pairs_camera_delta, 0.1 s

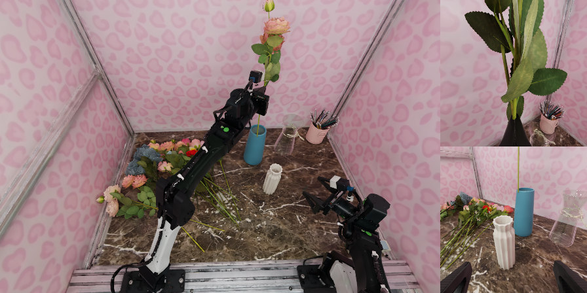R 341 147 743, -63 -53 56, 77 -50 40, 91. L 153 -201 719, 55 -69 46, 83 41 -37, 0. Camera 876, -1 -63 -77

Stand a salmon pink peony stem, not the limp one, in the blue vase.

R: position x=+0 y=+0 z=+0 rotation rx=+0.1 ry=+0.0 rz=-0.1 grip=+1 | L: position x=-2 y=-16 z=-25 rotation rx=+6.6 ry=+3.0 rz=-0.1
